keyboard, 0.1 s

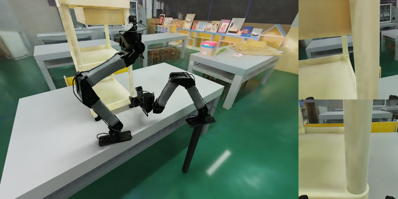R -111 516 802, -58 -1 82, 82 2 58, 74. L -126 110 803, -42 -15 89, 90 7 44, 74. Camera 664, 0 56 83, 100 0 0

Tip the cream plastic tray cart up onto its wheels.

-
